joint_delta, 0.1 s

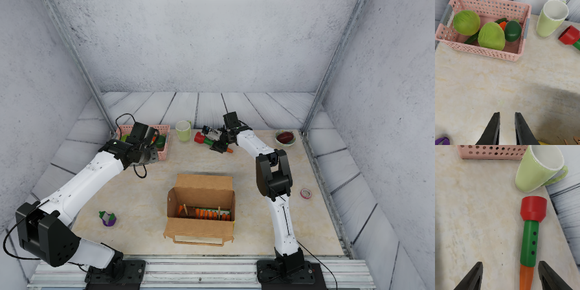R joints 20 133 113 -32 -24 -51, 536 -39 120, 40 57 -72, 92 -28 29, 60. L joints -23 83 78 -51 -21 -29, 360 220 238, 61 14 -78, 23 -97 0, 18. Camera -145 -56 875, 66 0 -75, 0 -100 1

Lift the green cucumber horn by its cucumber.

R488557522564529536499 L500500500500500500499
